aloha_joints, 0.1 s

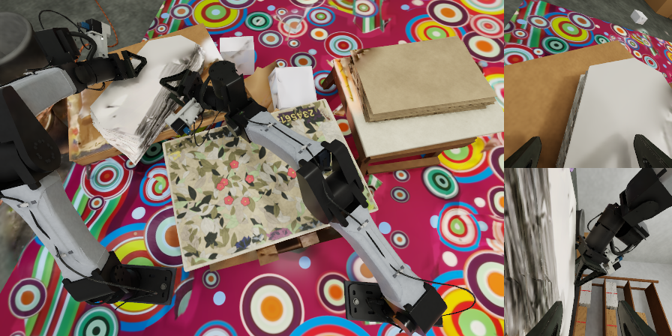R joints 43 162 137 20 -33 -95, 472 259 125, 24 97 -8, -2 9 100, 53. L joints 19 136 101 -6 37 2, 602 413 75, 77 -37 -51, -19 -91 38, 87. Camera 91 11 614, 34 4 -94, 7 -100 -2
[0.336, 2.369, 1.759, -0.097, 0.653, 0.029, 0.94, 0.750, 2.832, 2.388, 0.354, -0.572, -1.662, 0.57]

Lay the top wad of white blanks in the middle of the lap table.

[0.334, 2.356, 1.763, -0.097, 0.641, 0.020, 0.95, 0.751, 2.876, 2.389, 0.311, -0.552, -1.656, 0.56]
